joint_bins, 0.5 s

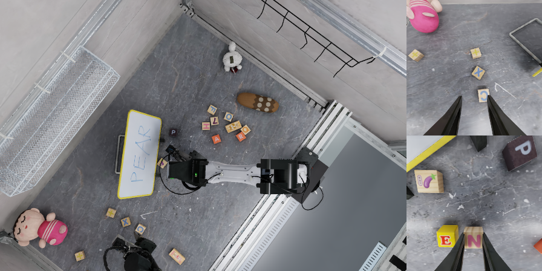R joints 35 115 79 -40 7 33, 354 -78 25, 25 2 -97, 1 -100 -1, 29. L joints -10 78 37 -8 -7 -7, 348 261 81, 66 0 -76, 0 -100 0, 44. Camera 321 -123 1210, 5 -6 -100, -80 -60 0

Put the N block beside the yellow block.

128 129 128 128 128 128 68 128 128 128 128 128 128 121
